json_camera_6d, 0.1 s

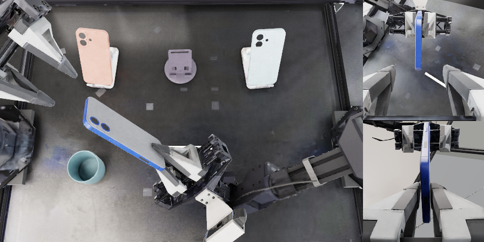R -43 49 524, -70 -51 -50, 70 -64 -32, 9. L -169 -48 445, 72 60 36, -70 64 32, 49. Camera 805, -1 -28 -96
{"right": {"position": [-0.043, 0.049, 0.524], "rotation": [0.158, 0.576, -0.802, 0.698, -0.640, -0.321], "gripper": 0.009}, "left": {"position": [-0.169, -0.048, 0.445], "rotation": [0.042, 0.477, -0.878, -0.697, 0.644, 0.316], "gripper": 0.049}}

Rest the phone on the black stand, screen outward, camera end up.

{"right": {"position": [-0.043, 0.050, 0.524], "rotation": [0.158, 0.576, -0.802, 0.698, -0.640, -0.322], "gripper": 0.000}, "left": {"position": [-0.167, -0.047, 0.445], "rotation": [0.042, 0.476, -0.878, -0.696, 0.644, 0.316], "gripper": 0.050}}
